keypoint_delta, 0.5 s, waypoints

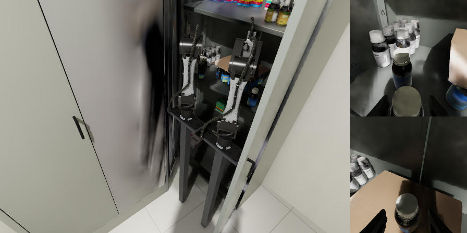R 415 475 1096, 35 35 87, 93 0 -37, 53. L 173 604 1186, 43 23 87, 90 -2 -44, 53. Camera 696, 0 66 75, 100 0 0

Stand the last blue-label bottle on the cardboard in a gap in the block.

R507502522499503501506502496 L471457466493492505509490498
